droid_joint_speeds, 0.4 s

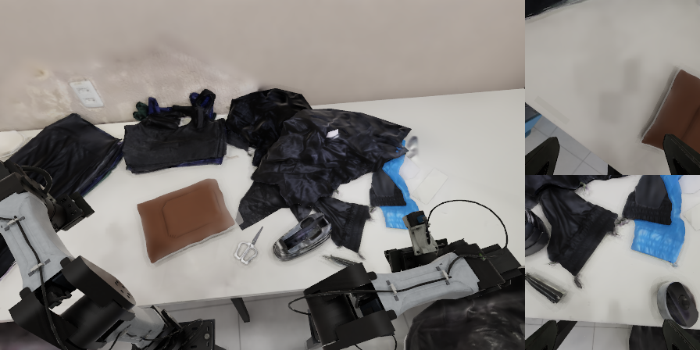R joints -79 59 46 -69 -36 -83, 129 -374 147, 61 0 -80, 9 -99 7, 91. L joints 42 88 86 -69 0 1, 252 452 212, 24 21 -95, 66 -75 0, 89. Camera -82 -14 837, 57 -3 -82, -9 -100 -3

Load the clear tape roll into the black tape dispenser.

[-0.46, 0.33, -0.09, 0.34, -0.47, 0.15, 0.00, 0.00, 0.00, 0.00, 0.00, 0.00, 0.00, 0.03]
